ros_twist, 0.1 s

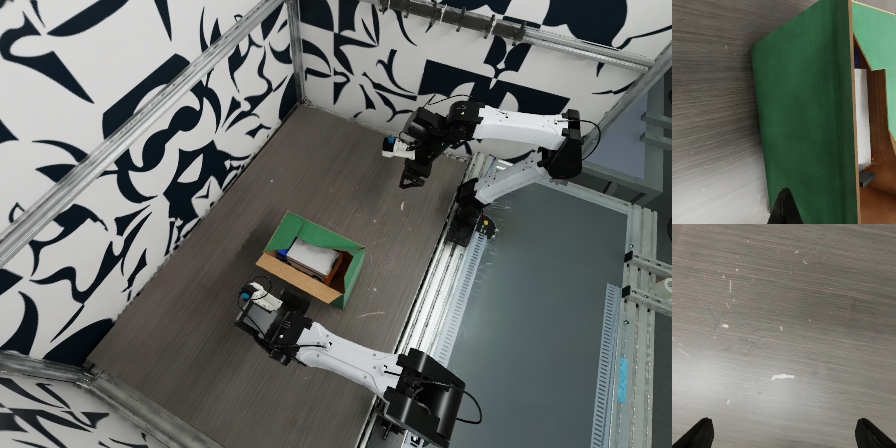R 218 -268 160, 34 6 -94, 18 -98 0, 84. L 335 200 141, 33 -62 -72, -13 -78 61, 0. Camera 127 384 944, 22 -45 -87, -90 -44 0

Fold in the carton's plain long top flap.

right_twist: {linear: {x: 0.000, y: 0.000, z: 0.000}, angular: {x: 0.00, y: 0.00, z: 0.00}}
right_gripper: {position: 0.084}
left_twist: {linear: {x: 0.000, y: 0.000, z: 0.000}, angular: {x: 0.00, y: 0.00, z: 0.00}}
left_gripper: {position: 0.000}
